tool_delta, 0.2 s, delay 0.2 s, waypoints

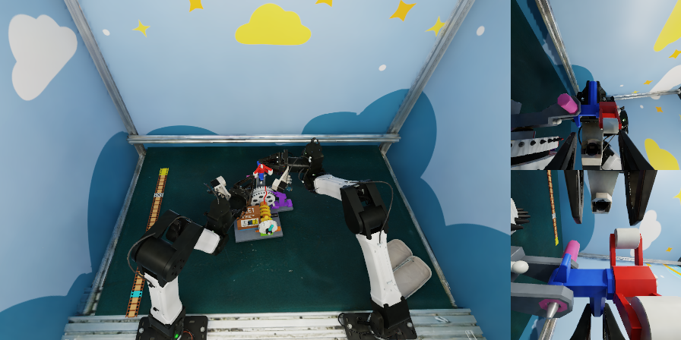R 36 719 615, -100 -3 5, 3 -99 -10, 12. L -3 720 527, 49 -5 87, 3 -100 -8, 41. Camera 906, 1 78 63, 100 -2 0

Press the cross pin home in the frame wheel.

R498501501501498498488 L501512488496499501499
